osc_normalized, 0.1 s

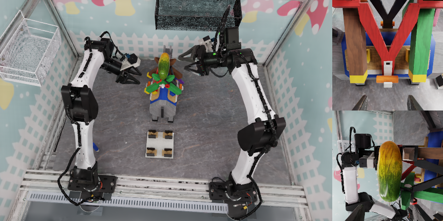R 412 -60 345, 22 87 -44, -1 -45 -90, 57. L 435 139 205, -4 -84 -54, -100 5 -1, 45. Camera -145 -12 944, 49 2 -87, 6 -100 1

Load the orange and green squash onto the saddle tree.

[0.004, -0.001, -0.005, 0.001, 0.004, 0.001, -0.25, 0.000, 0.000, 0.000, 0.000, 0.000, 0.000, 0.05]
